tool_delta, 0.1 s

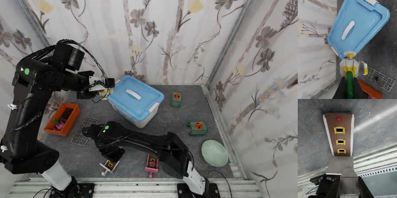R -175 690 181, -16 97 -19, 86 4 -51, 27. L -207 406 388, 28 79 54, 3 55 -83, 14. Camera 803, 0 77 63, 100 -1 0

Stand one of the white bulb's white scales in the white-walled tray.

R491479518502504500496 L492489502503498498486
